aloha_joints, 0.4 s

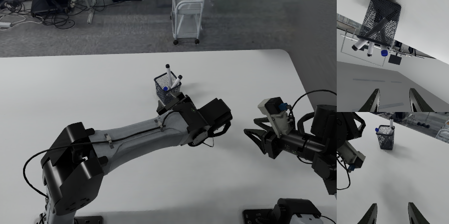R joints -4 42 35 -37 -35 -29, 234 -230 173, 63 53 -56, 64 -77 -1, 45. L joints -61 119 95 -53 -66 85, 344 9 160, 84 36 -40, -49 82 -30, 42. Camera -2 16 698, 49 -2 -87, -4 -100 0
[-1.060, 2.080, 1.665, -0.926, -1.151, 1.486, 0.46, -0.076, 0.732, 0.607, -0.638, -0.618, -0.499, 0.49]

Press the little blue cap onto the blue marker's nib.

[-1.074, 2.059, 1.656, -0.925, -1.150, 1.490, 0.45, -0.076, 0.732, 0.607, -0.638, -0.618, -0.499, 0.49]
